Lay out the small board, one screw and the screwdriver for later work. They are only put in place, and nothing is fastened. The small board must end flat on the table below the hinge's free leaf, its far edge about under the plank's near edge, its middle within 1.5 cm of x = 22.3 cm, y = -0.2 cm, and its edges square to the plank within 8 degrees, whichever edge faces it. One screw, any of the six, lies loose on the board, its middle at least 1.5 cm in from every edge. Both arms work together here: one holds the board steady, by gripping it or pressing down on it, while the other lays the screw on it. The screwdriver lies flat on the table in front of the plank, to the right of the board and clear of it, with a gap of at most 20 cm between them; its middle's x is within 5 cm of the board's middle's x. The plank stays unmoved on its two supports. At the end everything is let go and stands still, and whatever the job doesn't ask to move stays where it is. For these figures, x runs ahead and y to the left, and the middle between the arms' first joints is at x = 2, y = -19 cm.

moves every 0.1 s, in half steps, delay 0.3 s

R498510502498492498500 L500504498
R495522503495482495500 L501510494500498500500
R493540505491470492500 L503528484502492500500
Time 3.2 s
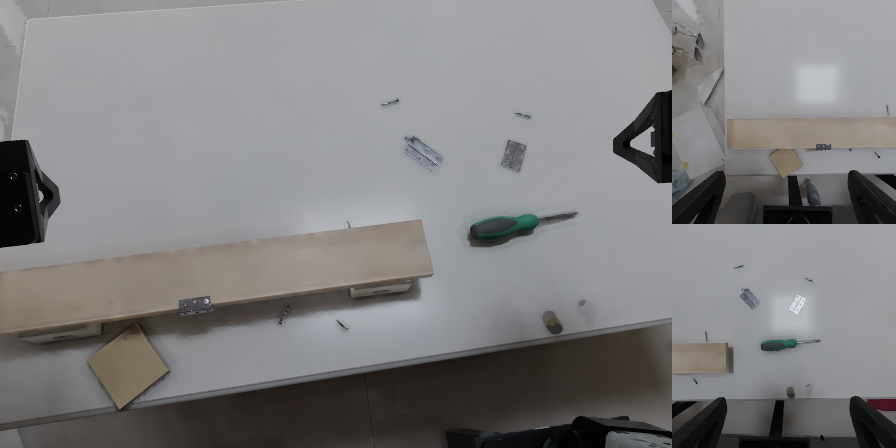C568 R582587310491589545599503513094 L438588291495590544599499513094

R488552508490458490500 L502540476506486501500
R486560510490452488500 L504542468509484504500
R483558513492448488500 L503534472515482505500
R481556513494446489500 L502534478517480507500
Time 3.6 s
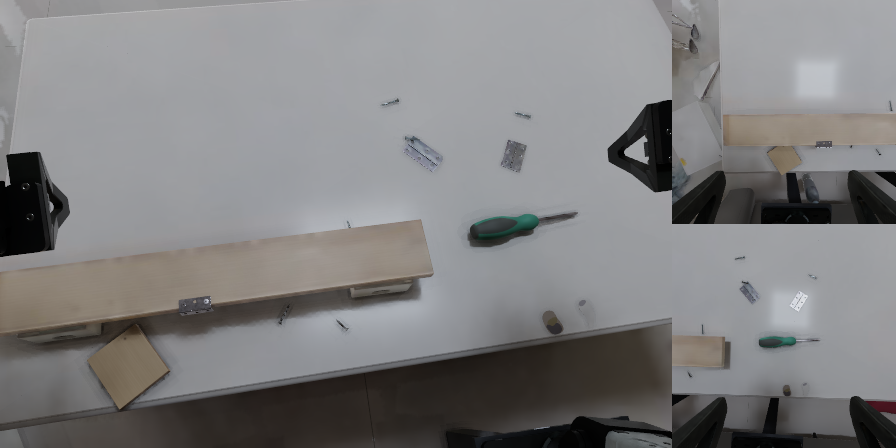C568 R582592310491591540597500522094 L438595289496592539599498515094

R477556514496444489500 L499538482517480505500
R475558514496442489500 L499540482515480505500
R475558514496442487500 L497538483515478507500
R477558514498442487493 L499538484515480507500
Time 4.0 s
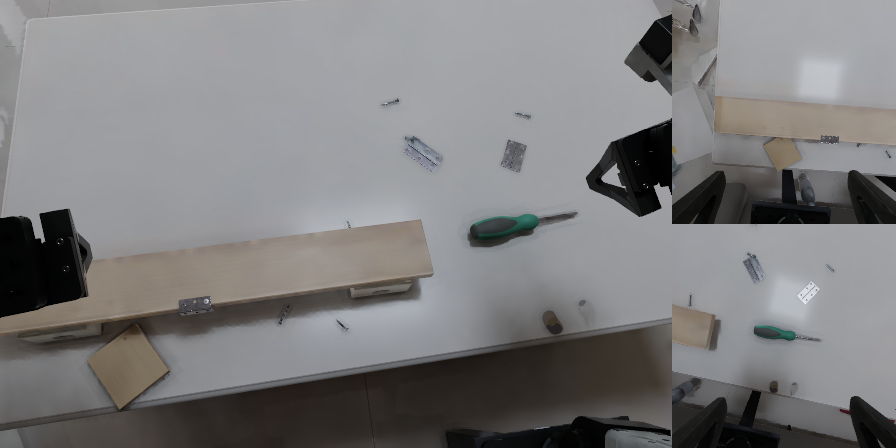C568 R582600310490594533591496541094 L439603283492592539597498522094

R479560515499442486493 L497540483515478507500
R483560513499444486492 L495542483515478505500
R483560513499444484500 L497542483515478507500
R486562512501446482493 L497542483515478507500
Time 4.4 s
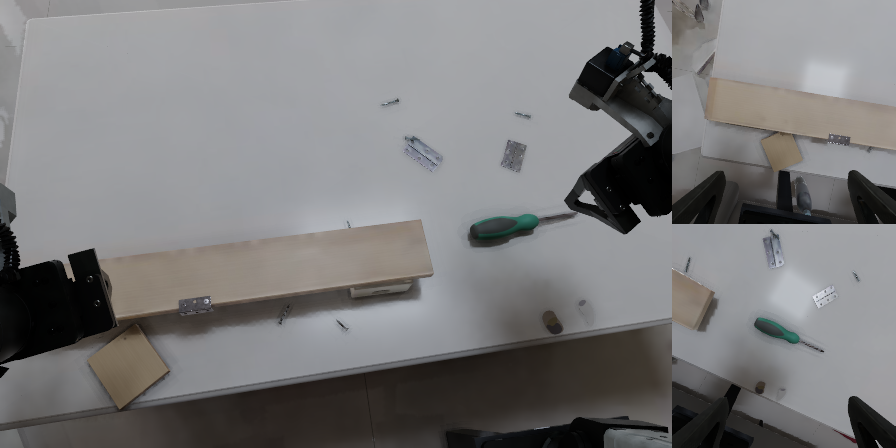C568 R579610312488596526574491566088 L440615277487591539595500532094

R488562512502446480495 L497542483515478507500
R490562512504446478493 L495542485515476507500
R491562515504446478500 L495544485515476505500
R494564513506446479493 L494544487515476505500
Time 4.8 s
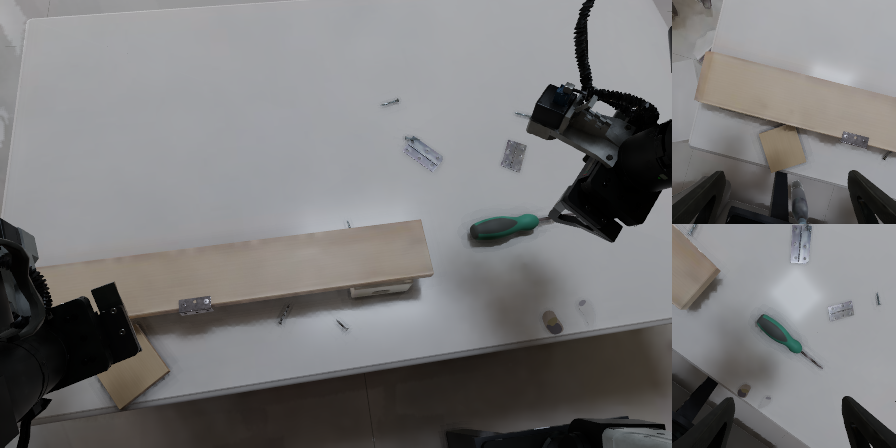C568 R576620313488597522554488583079 L441625271482590539592501540094

R494564513506446479500 L492546486515476507500
R494564513508446479493 L494546489513476506500
R491564515510446479495 L494548491513476506500
R493560515509448481493 L493544495513476506500
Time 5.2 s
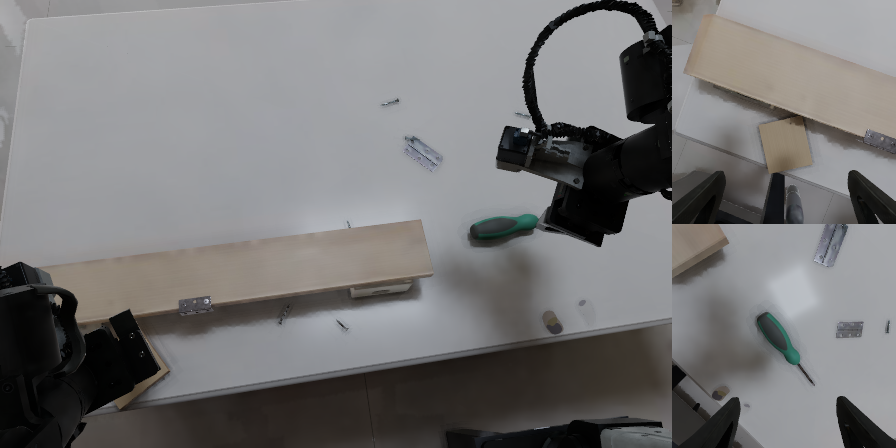C568 R575629314492597521530482594071 L442636266477589539587501549094

R494552513509454483495 L492536497515478507500
R496544513509460485500 L490526500515480505500
R496528509508472491500 L489508506515484505500
R497526508506478491500 L490506510513486504500
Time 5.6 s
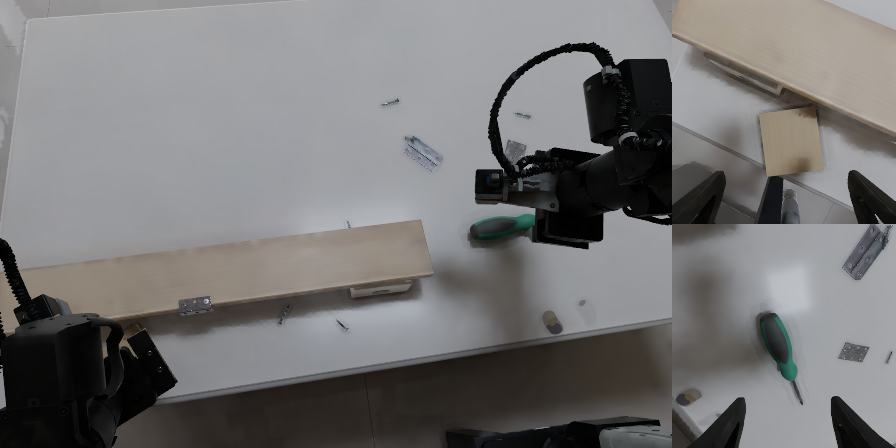C568 R574639315494597523505477597063 L443646263473589537583503555094

R495524503503480492500 L492506511511488504500
R496526499501482492500 L494510509509490504500
R496526497501482494500 L492508509509490504500
R496526497499484494500 L494506509509492506500
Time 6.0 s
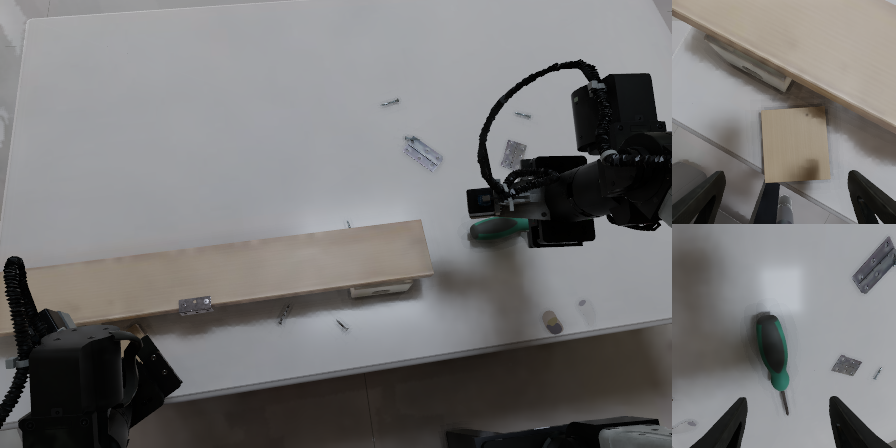C568 R573642316495596527492473596063 L443650262470587538580501560094

R496526497499484494500 L495508507509492506500
R496526497499484494500 L495510507507492505500
R497522495499488494500 L493504507507492505500
R497516493499492496500 L493498507506494503500
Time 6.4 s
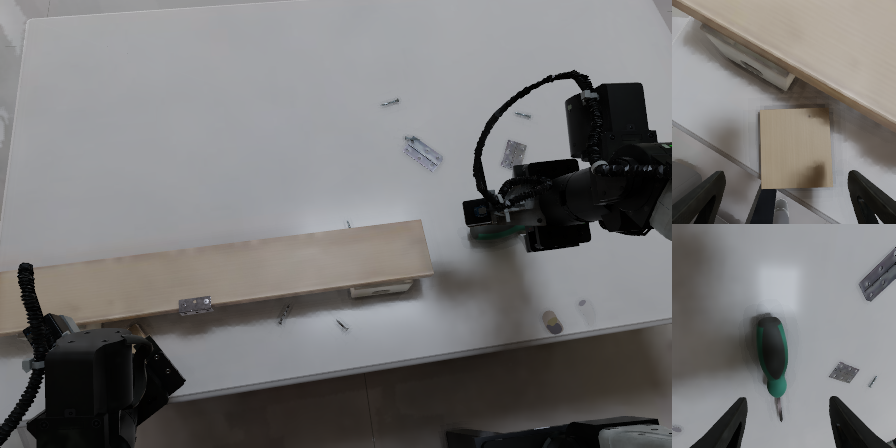C568 R573645317495596528485471595063 L443652262468587539578501562094

R497512493496494497500 L493494507506496503500
R497510493496496497500 L493496505506496503500
R497510491 L493496505504496503500
R497510491 L493496505504496503500
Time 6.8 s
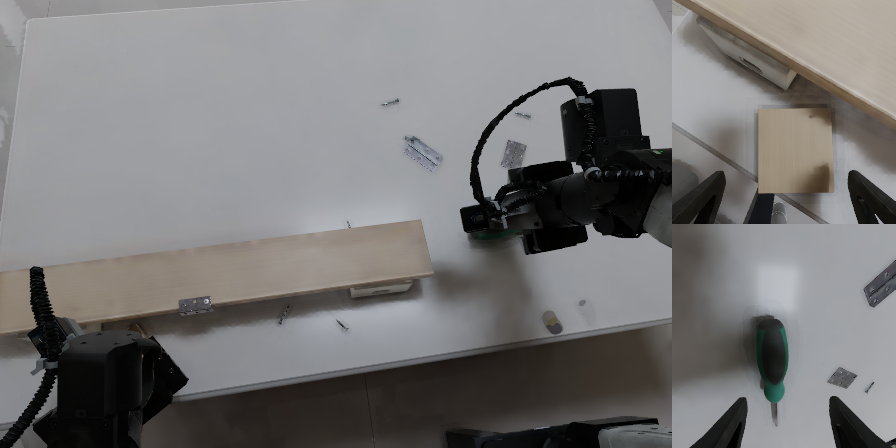C568 R573646317495595529481470593063 L443653263467586539577500564094

R499510492 L493494505
R499508494 L495496503
R501504496 L498498502
hold
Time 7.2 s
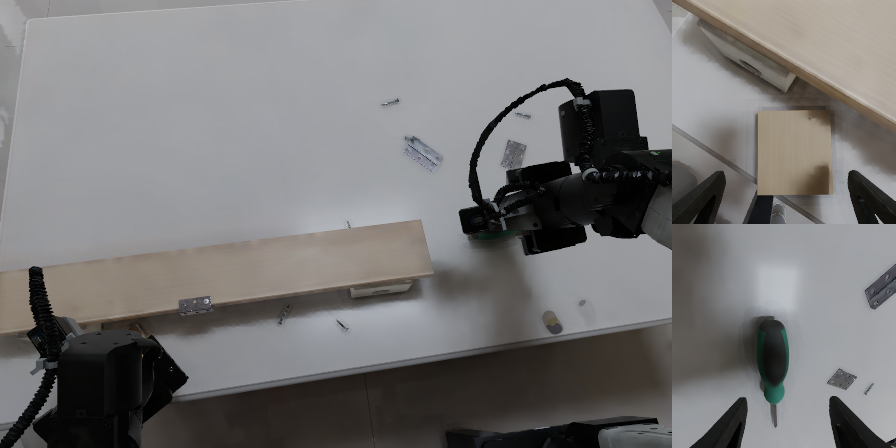C568 R573647316495596529479471593063 L442653263467585540577500564094

hold
hold
hold
R506508501496500499500 L497504506
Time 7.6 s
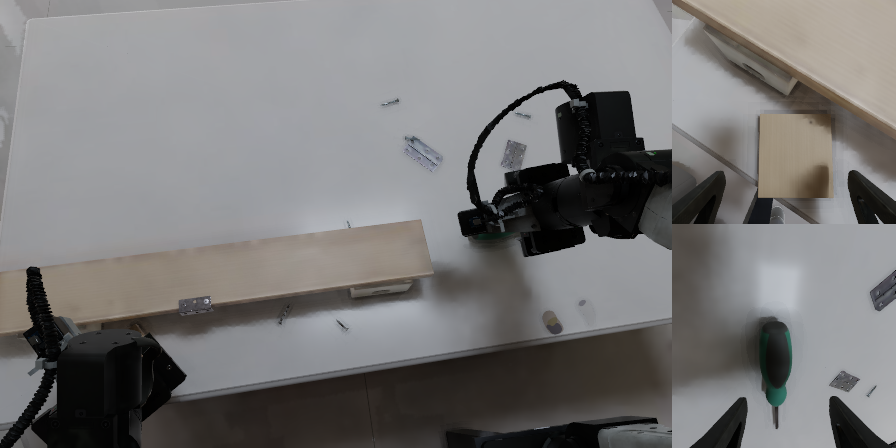C568 R573647316496596528479472594063 L442653263466585540576500565094

R511516506494500499500 L496508511500498500500
R511524506490500498500 L497516516
R509522508490500498500 L499520516
R508516512494502499500 L499520516
R507510516496502499500 L499518516
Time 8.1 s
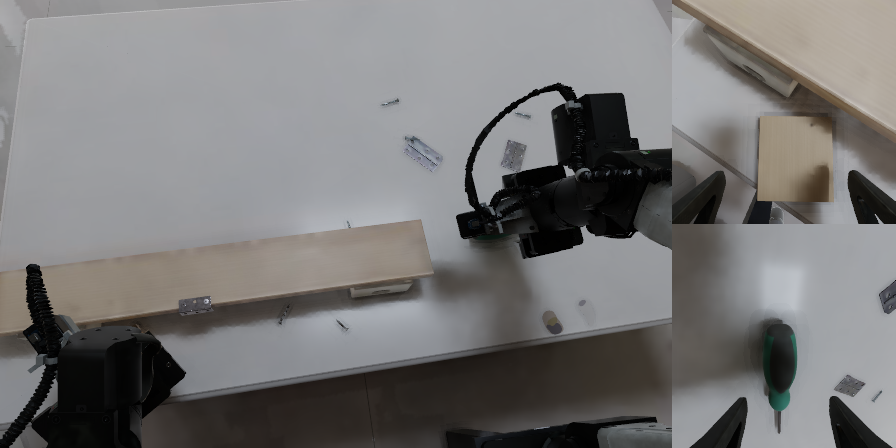C568 R573650316496597525478475594063 L442654264465585539575500566094

R507508518496502499500 L499516516
R507506519498502500500 L500516512
R506504521498504500500 L500514510
R506504521500504500500 L499514508
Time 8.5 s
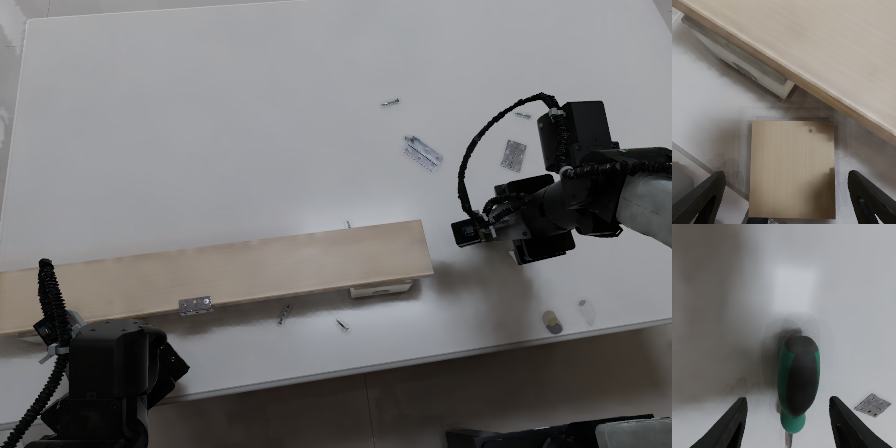C568 R573656314497599517477483596063 L441658266465585539575501566094

R506502523500504500500 L499514508
R506502523500504500500 L499514506
R506496525 L501508504
R506490523 L501504504
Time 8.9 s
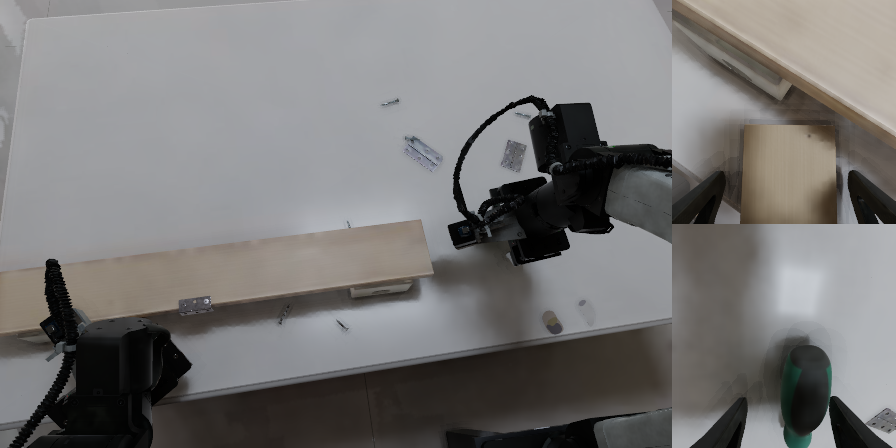C568 R573659314498599513477487596063 L441660267465585539575500566094

R506486521506504501500
R506486521506504501500
R506486521506504501460 L500502498500502500460
R506486521506504501460 L500502498500502500460
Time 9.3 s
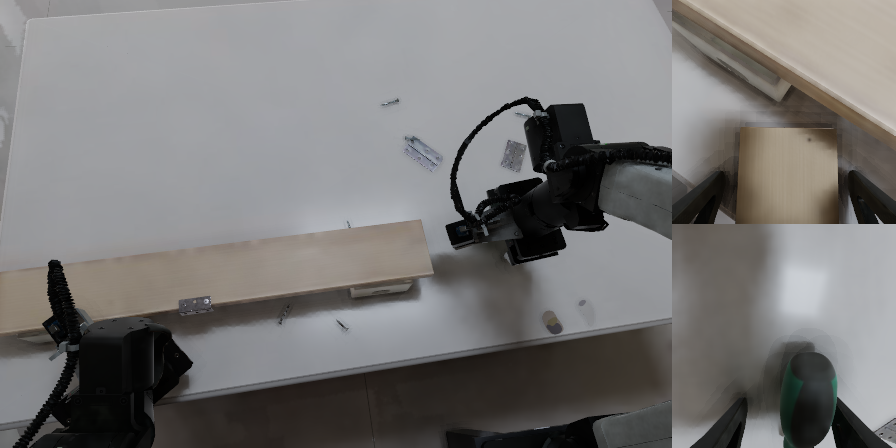C568 R573661314498599511477489597063 L441661267465585540575500566094

R505488517504502501460 L500502498500502500460
R503494509502502500469 L501504496498502502460
R499496504500500500469 L501504496498502502460
R500500500500500502469 L501504496498502500460
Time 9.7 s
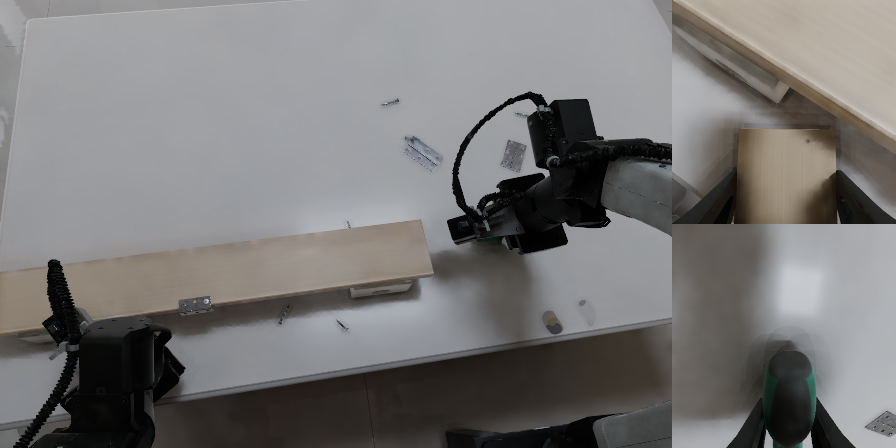C568 R574659316498599513478487597032 L441661268465585540575500566072

R500492500 L499502496
R500486498 L501504496
R498472498 L501500494
R499464494 L501494494
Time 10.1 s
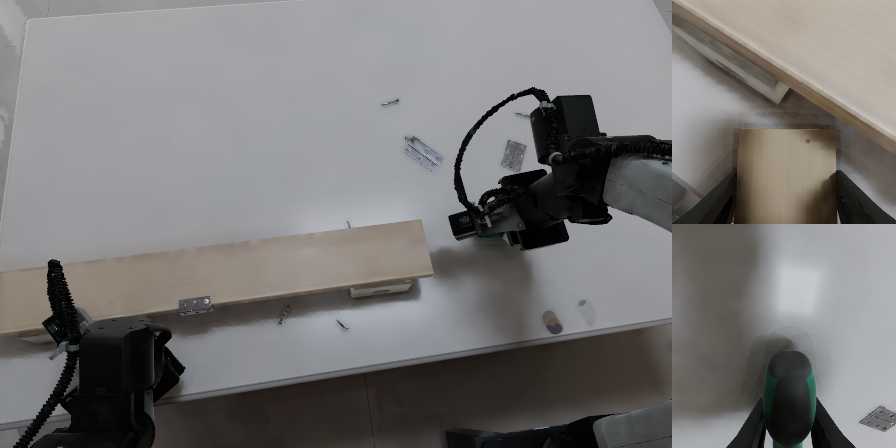C568 R574659317498599514478486597032 L441661268465585540575500566072

R500460490 L501490494
R499466486 L501492494
R499466486 L503488494
R499464486 L503486496
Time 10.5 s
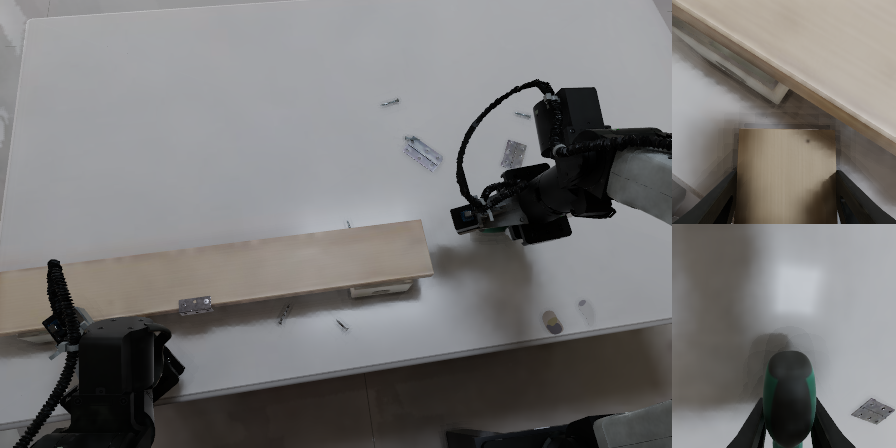C568 R574657319498599514478485597032 L441661268465584540575500566072

R500460490 L503484496
R499458492 L502482498
R499458492 L502478500
R500460490 L502476502
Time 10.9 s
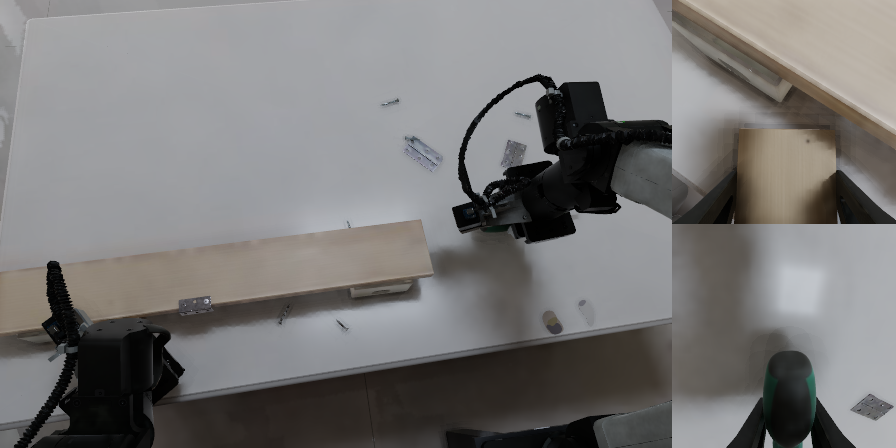C568 R574655318498599513478487597032 L441661267465585540575500566072

R500466490 L503476505
R498472487 L503478507
R500476490 L503478507
R500478490 L503478509
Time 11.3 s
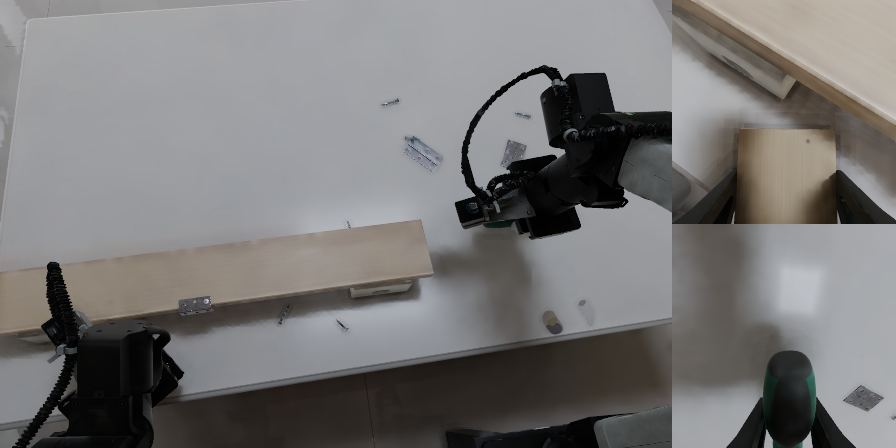C568 R574652318498599513478487597032 L441661266465585539575501566072

R499478492 L503478509
R499478492 L502480511
R499480494 L502486511
R499490494 L503492507
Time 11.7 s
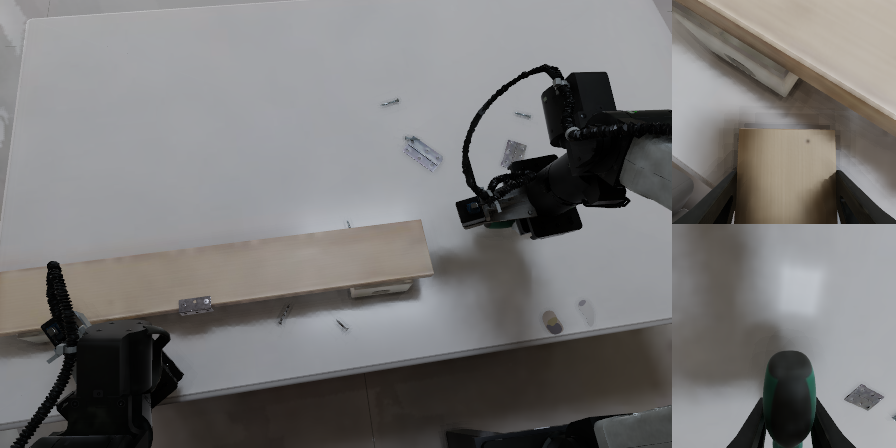C568 R574651318498599512478487597032 L441660266465586537575502566072

R499498496 L501498504
L501498504
L501498504
L501498504
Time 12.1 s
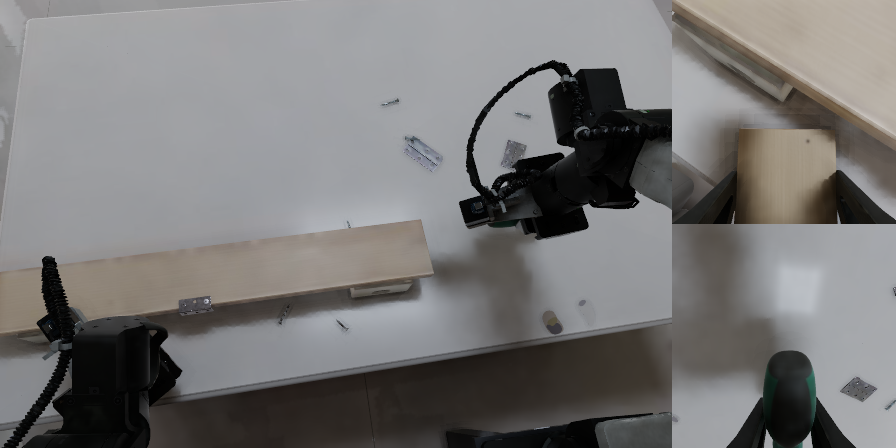C568 R574648317498599514478486597032 L441658266465585538575502566072

L501498504
L501498504
hold
hold
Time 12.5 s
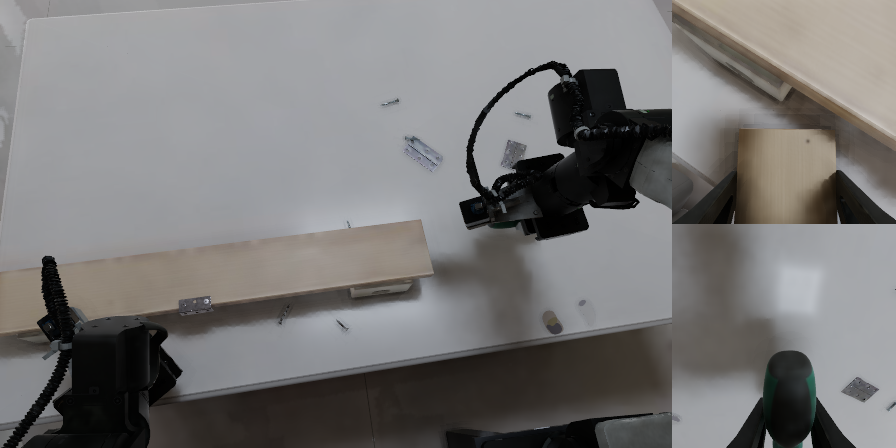C568 R574648317498599513478486597032 L441658267465586539575501566072

hold
R493476495500498500490 L507500505502504500490
R486450489500496500490 L513500506500508500490
R472430477500494500490 L523500510500514500490
R459422466500492500490 L532500514502520500490
R452430453496492499490 L534500514502522500490
R448448440492496499490 L534500514500522500490
R444460435492498499490 L534500514500522500490
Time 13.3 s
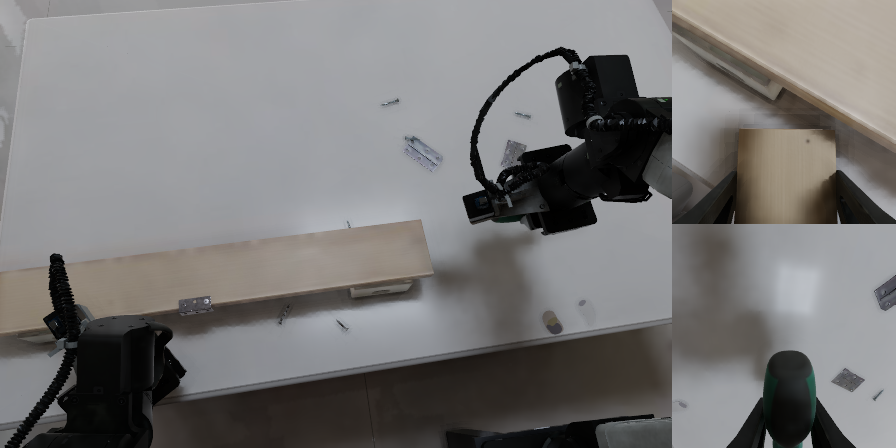C568 R572641317497599516476484596032 L443658267467586540578501562072

R443466433492500497490 L536500517502524500490
R441476433494502497490 L537498519502524500490
R441484435494504497490 L537498519502524500490
R440490437496504497490 L537500519502524500490
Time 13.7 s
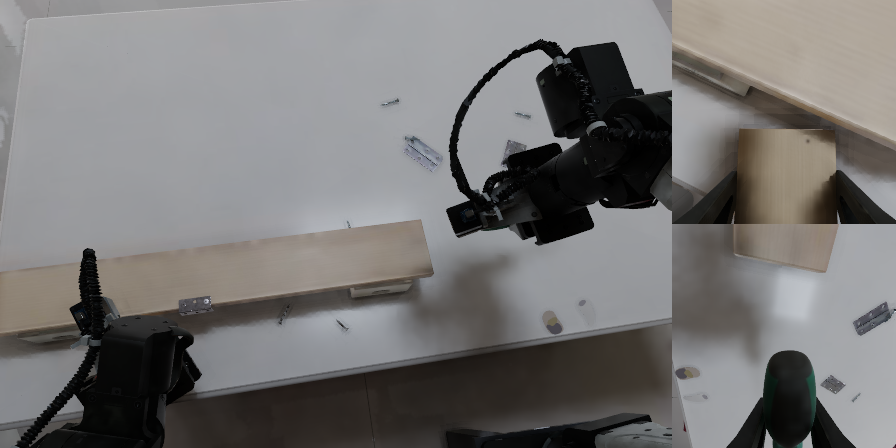C568 R562632309495599515469484594032 L449658269472585544585501552072

R466500453495508495490 L526500515502516500490
R466512453495508495490 L526500515502518500490
R462522449495508495490 L530500515502520500490
R448528438497504495490 L538500517502524500490
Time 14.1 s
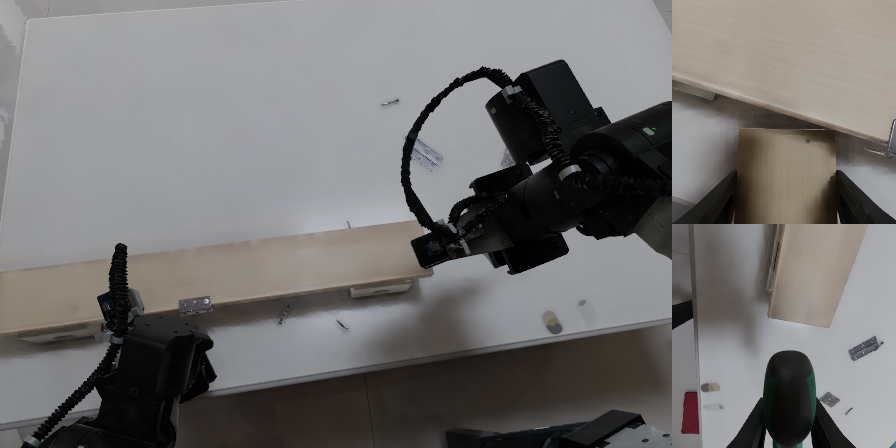C568 R549627299493599514463484592032 L454657271478585548591500541071

R464524451497504495490 L528500515502518500490
R467532460499508496490 L528500515502516498490
R464542463501508496490 L528498515502518498490
R451554455501504496490 L536500517502522498490
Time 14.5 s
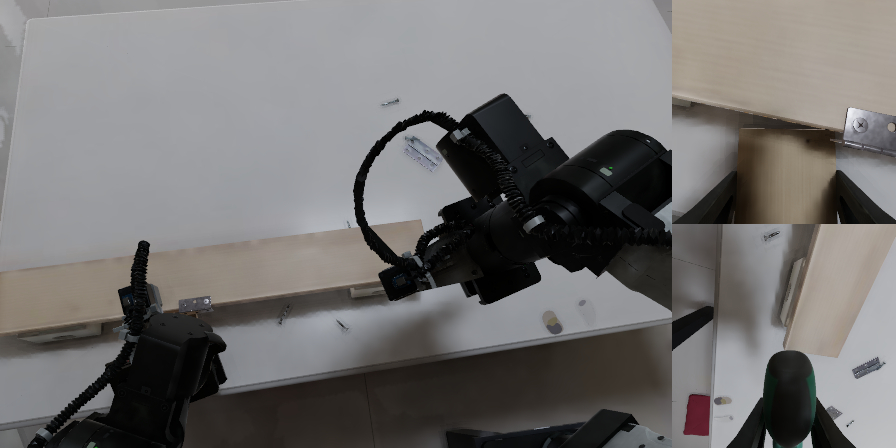C568 R541629290493599511460487591032 L458658272483585549595501532071

R448568460 L534500516502520498490
R450576473504506501490 L532504516502518500490
R453586479504506501490 L528504515502516498490
R460592487504508499490 L524506514502514498490
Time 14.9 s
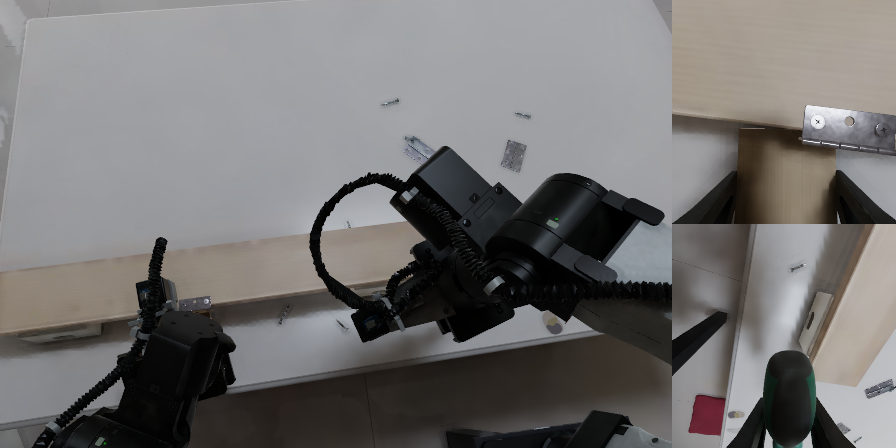C568 R536633283495599509458490590032 L461658273486585551597501525072

R466588496506508501490 L518506513504510499490
R475578502506508501490 L516506511504508499490
R479566506508508501490 L515506509502508498490
R482552507506506501490 L509510504
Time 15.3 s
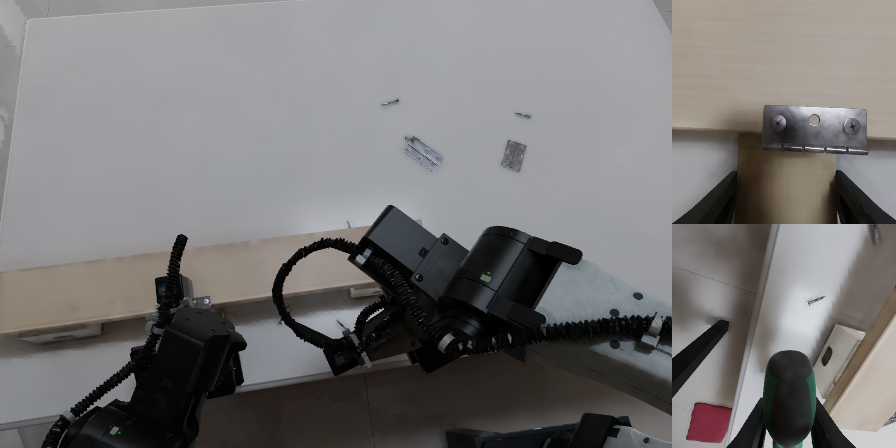C568 R530643277496600508457491590032 L464659274489586550598501518071

R487548506506506501490 L506512501
R493546505504506499490 L504512499
R498546502504504499490 L504514499
R500546502 L503516496
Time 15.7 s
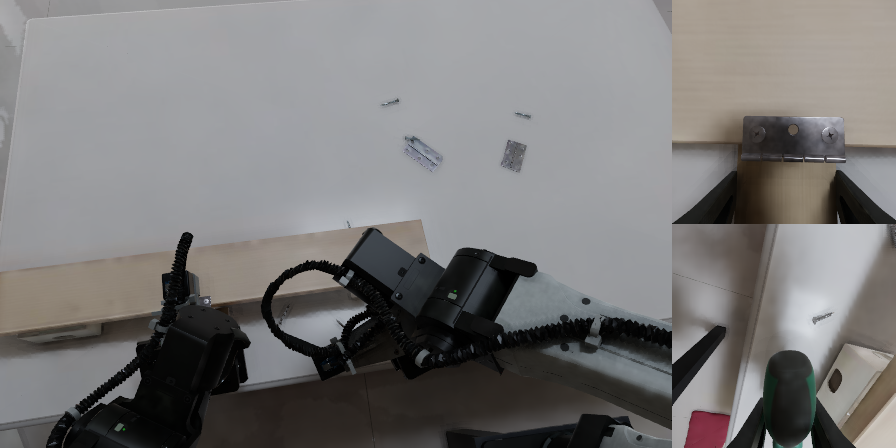C568 R527651277494599509458489590032 L466659276492585552599500515071

R500544502 L501518494
R498544502 L501520494
R500544500503504496490 L501520492
R500538500503504496490 L500522490
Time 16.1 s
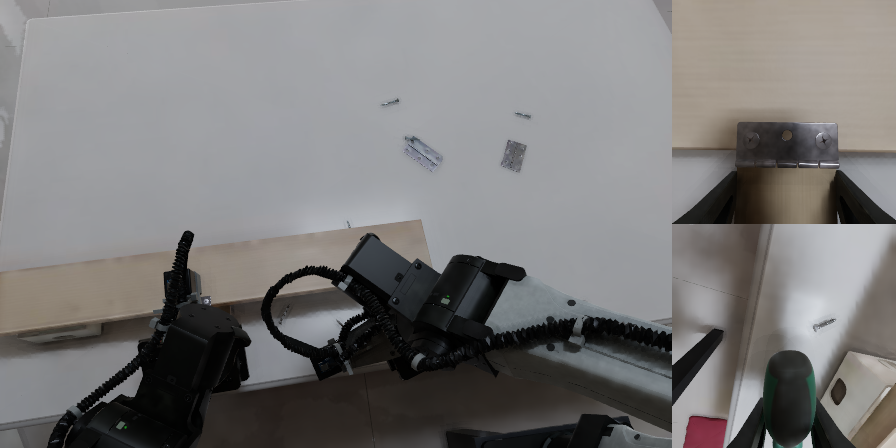C568 R527654277493599510459488590032 L466659276492585552599500515071

R502532500503504496490 L498522489
R502526500503504496490 L498522487
R504526499503504494490 L498522487
R506526499501504494490 L499522486
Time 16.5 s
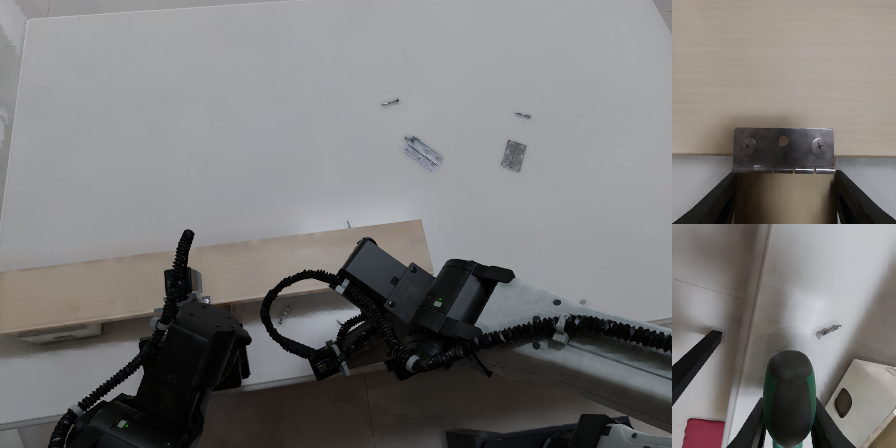C568 R527656277493599510459488590032 L466659277492584553599500515071

R506526499501504494490 L498518487
R506522499 L501510494
R502512500 L500506498
R500504502 L501504496
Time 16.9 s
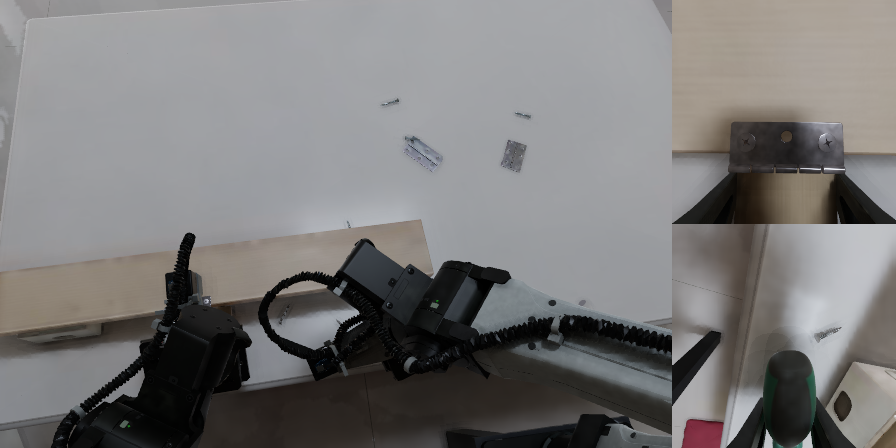C568 R526657277494599510459488590032 L466660276492585552599500515071

L499504496
L499504494
L497504493
L499504494
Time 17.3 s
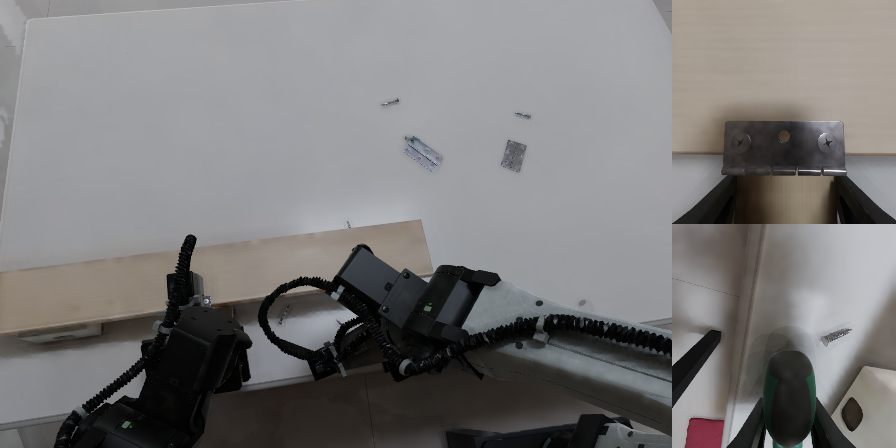C568 R527659277495599511460488591032 L466661276493585552599500514071

L497504493
L497504493
L497504495
L497504495
R502500498500500500514 L497504495498500502524
R502500498500500500512 L497504495498500502524
R500500500500500500511 L499504496498500502521
hold
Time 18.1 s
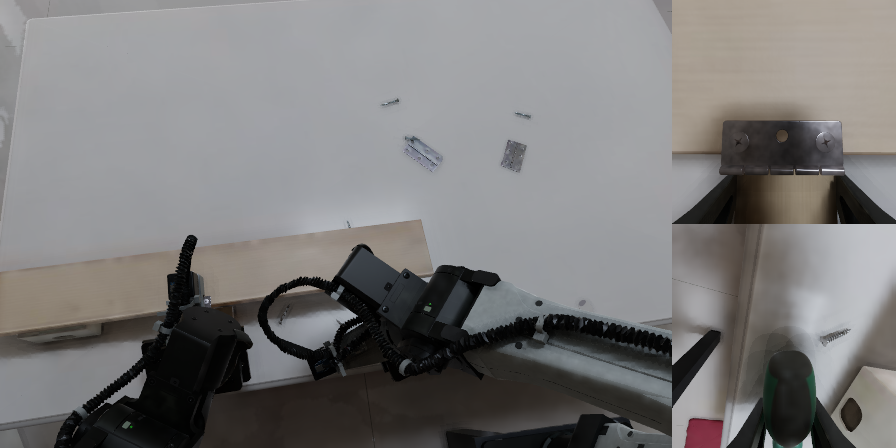C568 R527659277495599511460488591032 L467661276493585552599500514073

hold
hold
R498486500 L501492496
R500474498 L501484492
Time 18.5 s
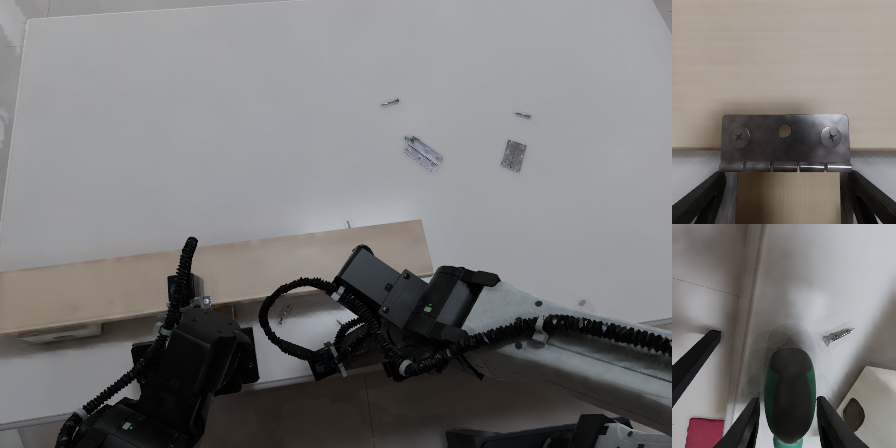C568 R527660277496599511460488591043 L466661276492585552599500514094

R500452498 L502474486
R501430496 L501462482501500496500
R508404503 L499454486502502488500
R516394511501502504500 L501446494506504479500
R523420506 L504454501505504481500
R540432517494504499500 L504460503504512478490
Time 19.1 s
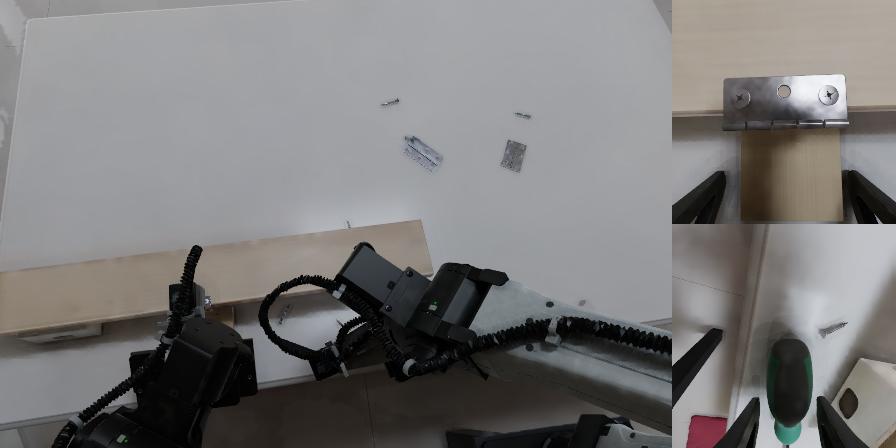C568 R527654277494599512460487591043 L466660271494587549599501511094

R548436525492504499500 L506462503503518472490
R547432533494504501500 L503458507507518471494
R546434539495504507500 L508452510510524467463
R548442539492504511500 L512454510510530467463
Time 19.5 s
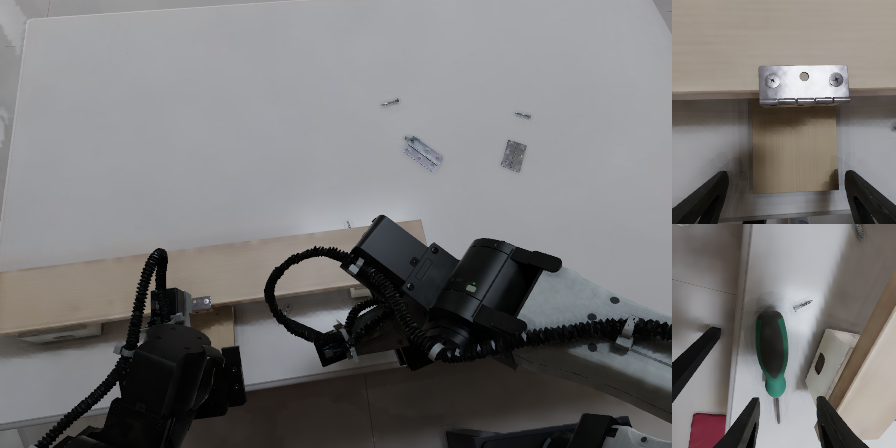C568 R531644281495599513465487593043 L464657268502588547599492512084

R551450544490506512500 L510454512510532465481
R548454547491504515500 L509456516512534466463
R544460549491504515500 L510460514510536465463
R542468550491504515500 L508462514512536466481
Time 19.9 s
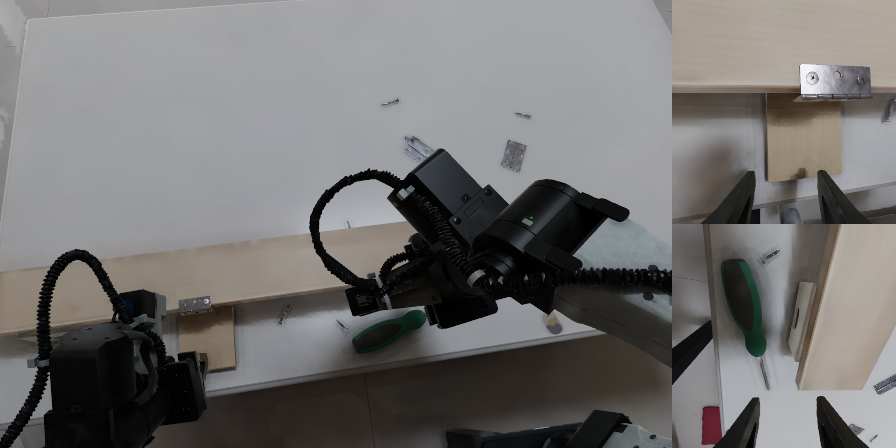C568 R539638290495599513473487595043 L461655268515587547597478510048

R542478552489504514500 L505462517516536466489
R539484554489504516500 L503466517516534466489
R539484554491504517500 L501468518516532468500
R537486555493504519494 L503470517518526477500
